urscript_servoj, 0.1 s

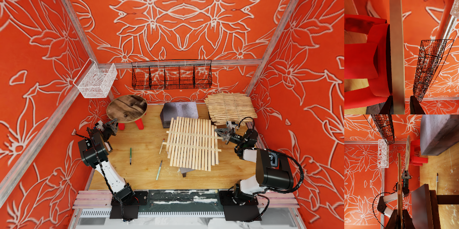R joints -12 84 24 60 -73 89, 321 -209 200, 50 87 1, 1 0 -100, 6. L joints 34 114 45 70 53 -89, 444 448 163, 95 -31 2, -3 -3 100, 21. Camera -159 35 909, 66 2 -75, 0 -100 -3
servoj([-0.2149, 1.4733, 0.4250, 1.0525, -1.2670, 1.5616]) # right
rq_move(237) # right
servoj([0.5993, 1.9873, 0.7894, 1.2303, 0.9251, -1.5544]) # left
rq_move(198) # left

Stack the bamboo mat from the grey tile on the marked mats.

rq_move(255) # right
servoj([0.5943, 2.0012, 0.7586, 1.2372, 0.9368, -1.5583]) # left
rq_move(86) # left
